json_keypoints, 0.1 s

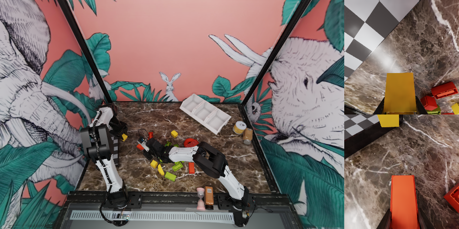R 286 225 42, 43 66 -62, 85 -53 1, 31. L 344 360 97, -10 -20 -98, 87 -49 1, 31. Camera -113 53 894, 63 0 -77, 1 -100 1
{"right": {"points": [235.0, 145.9, 115.9, 265.0, 238.9, 41.7, 307.8, 211.8, 42.4]}, "left": {"points": [355.5, 383.8, 214.0, 366.0, 347.7, 97.2, 321.7, 372.6, 96.6]}}

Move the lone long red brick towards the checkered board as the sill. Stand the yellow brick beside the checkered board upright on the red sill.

{"right": {"points": [230.6, 156.8, 114.4, 269.9, 244.6, 41.8, 287.2, 234.6, 41.9]}, "left": {"points": [355.5, 383.8, 214.0, 352.6, 355.3, 97.1, 335.2, 365.1, 96.8]}}
